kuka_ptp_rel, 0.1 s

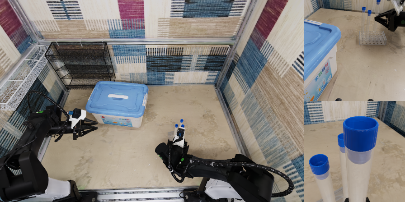R joints 54 71 21 5 71 41, 261 -213 130, 90 -37 -24, -37 -93 5, 13. L joints 14 82 64 -73 72 92, 268 206 236, 21 -93 -31, -97 -23 1, 25. Camera -122 -53 886, 63 -2 -77, -3 -100 0

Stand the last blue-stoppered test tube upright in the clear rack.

R: PTP_REL {A1 0.08, A2 0.22, A3 -0.18, A4 0.71, A5 0.26, A6 -0.41}
R: GRIP(0.0)
L: GRIP(25.4)
